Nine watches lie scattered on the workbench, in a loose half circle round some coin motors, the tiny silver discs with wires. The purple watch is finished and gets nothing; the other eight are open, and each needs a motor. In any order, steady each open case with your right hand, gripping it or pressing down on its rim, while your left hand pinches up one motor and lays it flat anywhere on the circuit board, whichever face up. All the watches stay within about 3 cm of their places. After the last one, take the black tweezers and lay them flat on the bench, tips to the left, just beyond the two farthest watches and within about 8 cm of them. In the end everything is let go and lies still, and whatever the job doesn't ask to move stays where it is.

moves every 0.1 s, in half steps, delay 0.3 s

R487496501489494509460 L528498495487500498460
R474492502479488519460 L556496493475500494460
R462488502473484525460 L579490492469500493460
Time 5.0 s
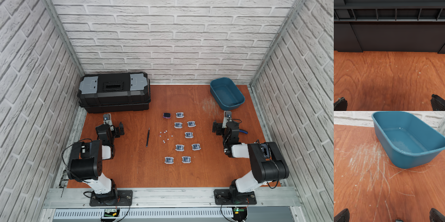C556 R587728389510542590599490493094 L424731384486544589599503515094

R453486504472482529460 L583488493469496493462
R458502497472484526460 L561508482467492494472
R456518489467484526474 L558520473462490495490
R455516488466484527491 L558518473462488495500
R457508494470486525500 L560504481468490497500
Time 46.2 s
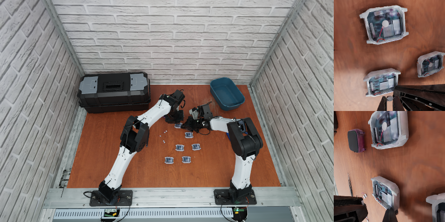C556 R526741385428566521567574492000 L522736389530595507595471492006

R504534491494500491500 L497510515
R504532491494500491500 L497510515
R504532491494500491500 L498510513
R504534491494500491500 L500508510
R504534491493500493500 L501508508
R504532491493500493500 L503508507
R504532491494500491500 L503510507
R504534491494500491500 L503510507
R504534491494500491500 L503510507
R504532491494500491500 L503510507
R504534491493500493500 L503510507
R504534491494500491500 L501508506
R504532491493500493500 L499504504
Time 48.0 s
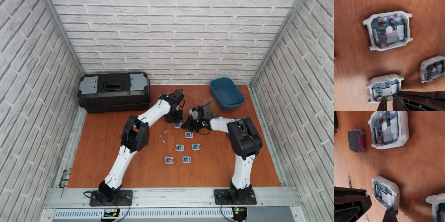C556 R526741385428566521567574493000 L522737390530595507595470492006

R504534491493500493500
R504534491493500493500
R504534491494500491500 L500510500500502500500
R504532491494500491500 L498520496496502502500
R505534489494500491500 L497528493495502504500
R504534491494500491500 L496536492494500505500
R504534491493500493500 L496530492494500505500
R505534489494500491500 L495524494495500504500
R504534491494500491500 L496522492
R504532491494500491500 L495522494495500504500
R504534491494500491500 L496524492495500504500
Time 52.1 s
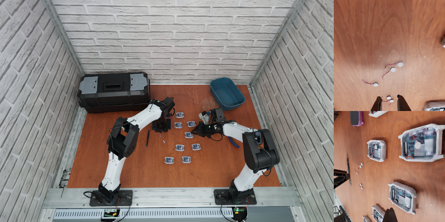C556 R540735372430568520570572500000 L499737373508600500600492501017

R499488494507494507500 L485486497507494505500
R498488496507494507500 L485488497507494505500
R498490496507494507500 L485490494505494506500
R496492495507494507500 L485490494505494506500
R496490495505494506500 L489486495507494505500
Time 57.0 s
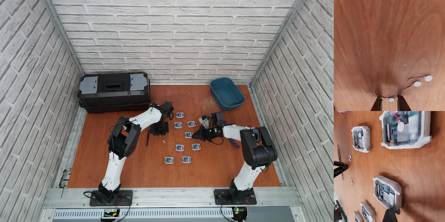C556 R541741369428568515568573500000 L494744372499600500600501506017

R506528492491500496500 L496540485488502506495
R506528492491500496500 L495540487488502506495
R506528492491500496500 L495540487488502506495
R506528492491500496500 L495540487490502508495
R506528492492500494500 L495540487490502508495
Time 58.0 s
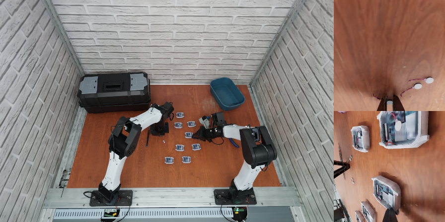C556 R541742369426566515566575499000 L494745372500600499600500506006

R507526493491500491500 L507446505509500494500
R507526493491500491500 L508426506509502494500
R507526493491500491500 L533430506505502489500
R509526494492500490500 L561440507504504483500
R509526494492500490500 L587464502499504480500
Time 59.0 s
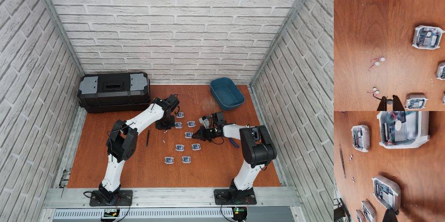C556 R541742369425565514566575499000 L508727374513599508599486503006

R509526494494502491500 L590530497492502484500
R509526494494502491500 L584530498493502485500
R509526494494502491500 L578530504493502485500
R509526494494502491500 L569532502494502488500
R509526494494502491500 L553530501494502491500
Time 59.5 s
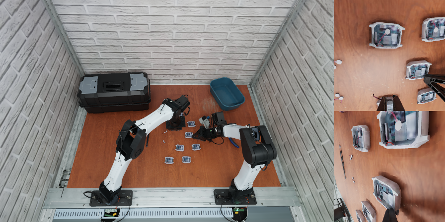C556 R541742369425565514566575499000 L523729374521598506598479502006

R509526494494502491500 L546532501494502491500
R509526494494502491500 L539536500494504491500
R509526494494502491500 L538536502497504490500
R509526494494502491500 L538538502497504490500
R509526494494502491500 L537538499497504490500
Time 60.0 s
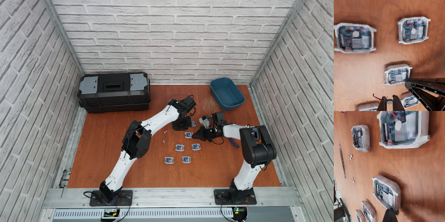C556 R541742369425565514566575499000 L530731374525597505597475502006

R509526494494502491500 L536542498496504492500
R509526494494502491500 L534546497495504494500
R509526494494502491500 L528546495493504495500
R509526494494502491500 L522542496494502498500
R509526494494502491500 L518536495494502498500
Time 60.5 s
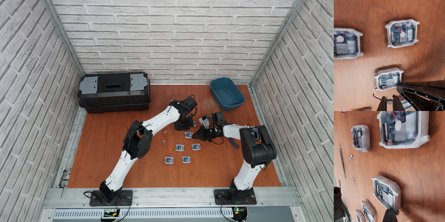C556 R541742369425565514566575499000 L534732375529595506596471501006

R509526494494502491500 L518532495494502498500
R509526494494502491500 L518532495494504498500
R509526494494502491500 L518532495494504498500
R509526494494502491500 L518530495497504498500
R509526494494502491500 L517528497
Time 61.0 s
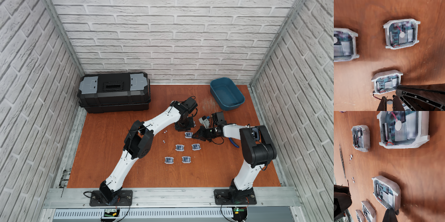C556 R541742369425565514566575499000 L535733375530595505595470501006

R509526494494502491500 L517528497
R509526494494502491500 L515528496496504499500
R509526494494502491500 L515528496496504499500
R509526494494502491500 L515528496496504499500
R509526494494502491500 L513528495496504499500
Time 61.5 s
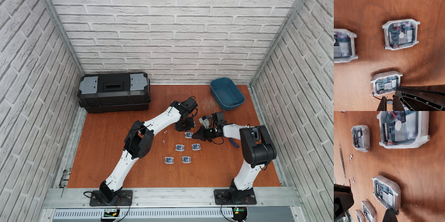C556 R541742369425565514566575499000 L535734375530595505595470501006

R509526494494502491500 L515528496496504499500
R509524494494502491500 L513528495496504499500
R509526494494502491500 L513528495496504499500
R509526494494502491500 L513530495496504499500
R509526494494502491500 L513530495496504499500
R509526494494502491500 L515528496496504499500
R509526494494502491500 L515530496496504499500
R509526494494502491500 L513528495496504499500
R509526494494502491500 L513528495496504499500
R509526494494502491500 L513528495496504499500
R509526494494502491500 L515528496496504499500
R509526494494502491500 L513528495496504499500
R509526494494502491500 L515526496
R509526494494502491500 L514518498
R509526494494502491500 L513518499
R509526494494502491500 L513518499
R509526494494502491500 L513516495
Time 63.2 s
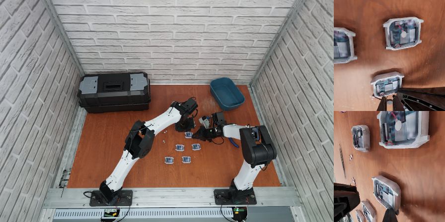C556 R541742369425565514566575499000 L535735375529596504596471501006

R509526494494502491500 L515516493497506498500
R509526494494502491500 L515516493497506498500
R509524494494502491500 L513516495497506498500
R509526494494502491500 L511518495
R509526494494502491500 L511518495
R509526494494502491500 L511518495
R509526494494502491500 L511518495
R509526494494502491500 L512518496
R509526494494502491500 L510516497
R509526494494502491500 L507512500
R509526494494502491500 L506504502
R509526494494502491500 L505500503
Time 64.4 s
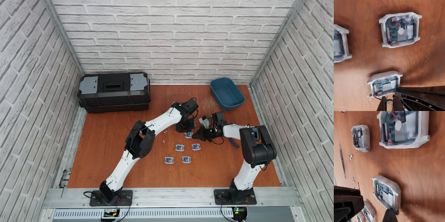C556 R541742369425565514566575499000 L536737373530595502596470500006

R509526494494502491500 L505500503
R509526494494502491500 L505502503
R509526494494502491500 L505500503
R509526494494502491500 L505502503
R509526494494502491500 L505500503
R509526494494502491500 L505502503
R509526494494502491500 L505500503
R509526494494502491500 L505500503
R509526494494502491500 L505502503
R509526494494502491500 L505502503
R509526494494502491500 L505502503
R509526494494502491500 L505502503
R509526494494502491500 L505502503
R509526494494502491500 L505502503
R509526494494502491500 L503500502
R509526494494502491500 L503498502
R509526494494502491500 L502496501
R509526494494502491500
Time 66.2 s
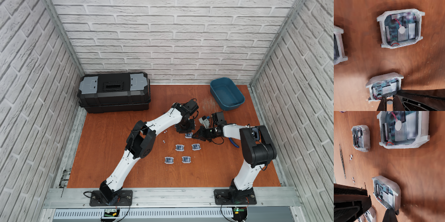C556 R541742369425565514566575499000 L537738373530595502595470499006

R509526494494502491500
R509526494494502491500
R509526494494502491500 L500508500499498502500
R509526494494502491500 L500520500498498503500
R509526494494502491500 L498528499497498505500
R509526494494502491500 L496532495494498505500
R509526494494502491500 L496526495495498504500
R509526494494502491500 L498520496497498505500
R509526494494502491500 L498516496
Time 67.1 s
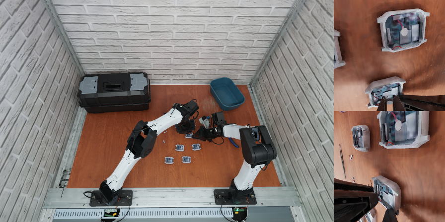C556 R541742369425565514566575499000 L537740373529596501596471499006

R509526494494502491500 L495518497497498505500
R509526494494502491500 L493522495497498505500
R509526494494502491500 L495528494495498507500
R509526494494502491500 L495528494495498507500
R509526494494502491500 L493528495497498505500
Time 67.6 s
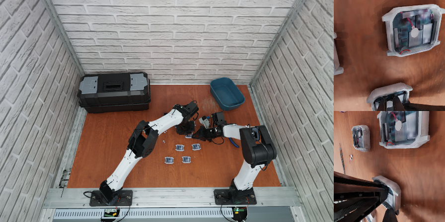C556 R541742369425565514566575499000 L537743373528596499596472500006

R509526494494502491500 L495528494497498505514
R509526494494502491500 L495528494497498505505
R509526494494502491500 L491528491495498507500
R509526494494502491500 L486530492494498508500
R509526494494502491500 L489528495495498507500
R509526494494502491500 L489528495495498507500
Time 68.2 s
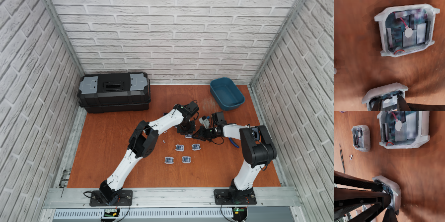C556 R541742369425565514566575499000 L538742373529596499596471499014

R509526494494502491500 L489528495495498507500
R506498502503502492500 L492502497499498502500
R502470511512502494500 L496474502504498498500
R502436514516502494500 L498432503505498496500
R501404516520502497500 L499392504507498493500
R505404503518498498500 L475380497507488500506
R509422491513496499500 L449386489504478508506
R516460470507494497500 L418416474500472514500
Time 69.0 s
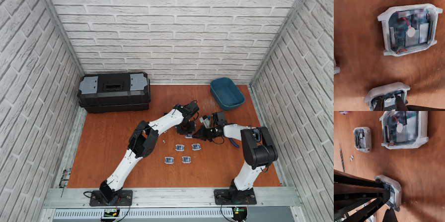C556 R542737369427566517567574501000 L538740373529596499596471500011

R520482458502492497500 L400446469499470519500
R521490456504492498500 L397470469496472519500
R522496452503492500500 L398484477499470519500
R519498452504492501500 L398488485501468516500
R515498454503490502500 L404486487505470513500
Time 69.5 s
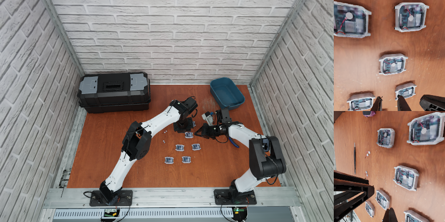C556 R544729365427566518568573507000 L528729368522597500597478509017

R513502458505490503500 L414490491506472512500
R511504464507490505500 L427492495509474509500
R509504467507492505500 L433498497509476509500
R506500475507492505500 L442498499509478509500
R502492484507492505500 L456488503508482506500
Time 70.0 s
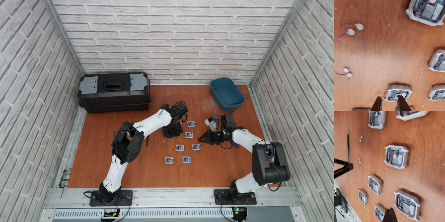C556 R549732357428568515569572508000 L512733363512599499596489524017

R500494490507494505500 L467488506509484504500
R497496490507494505500 L471488506509486504500
R497498490505496503500 L470492504507486505500
R497498493507496505500 L472490502507486505500
R497496498507496505500 L472492502507488505500
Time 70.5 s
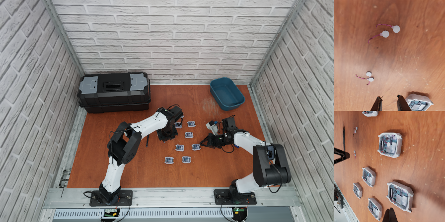C556 R550734354428568514569572511000 L506738362507600501595493531017

R498496499507496505500 L472492502505488506500
R497498500507496505500 L473492503505488506500
R497498498504496505500 L475490504507488505500
R495498497504498505500 L476488503505490503500
R494496498502498504500 L477486501504492505500
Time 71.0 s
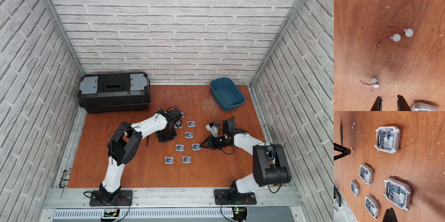C556 R551735353428568514569571512000 L505740361505600501594495535017

R494496498 L479482502505492503500
R496494499 L479482502505494503500
R497494500 L479482502505494503500
R497494500 L479482502505494503500
R496494499 L479482502503494502500
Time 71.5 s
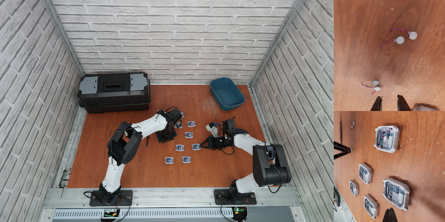C556 R551736353428568514569571513000 L504741361505600502593495536017

R496494499 L479482502503494502500
R496494499 L479482502503494502500
R496494499 L480482501503494502500
R496494499 L480482501503494502500
R496494499 L481482499503496502500
R497494500 L483482500503496502500
R497496500 L486482500503496502500
L486482500503496502500
L486482500503496502500
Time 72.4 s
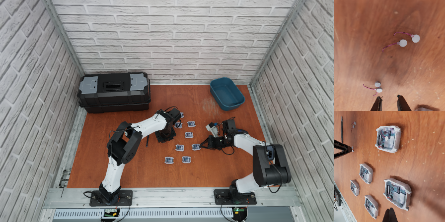C556 R550736352427567513568572513000 L504741362504600502593495537017

L486482500503496502500
L486482500503496502500
L486484500
L488490499
L492498497
L495502497
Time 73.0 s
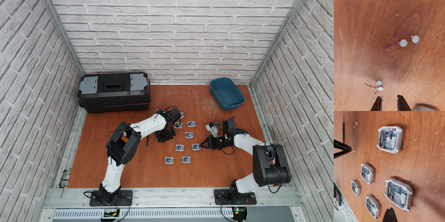C556 R550735353426566514568572514000 L503739362504600504592495538017

L496502495
L496502495
L498502496
L498500496
hold
R500512497494500501500 L495512497498500503500
R500526493490500500500 L493524495494500505500
R501534491486500500500 L492532494493500507500
R502540487483500500500 L491540491491500509500
R502532490486500500500 L490546490489500509500
R501524491488500499500 L490550490488500511500
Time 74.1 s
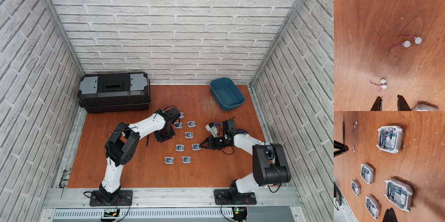C556 R550737352426566512567573512000 L502739362504600504592495539017

R503520492491500499500 L491550489488500511500
R503520492491500499500 L491546489489500509500
R503520492491500499500 L492540490490502508500
R504522491490500498500 L492540490491502509500
R507522490488500499500 L491542489489502509500
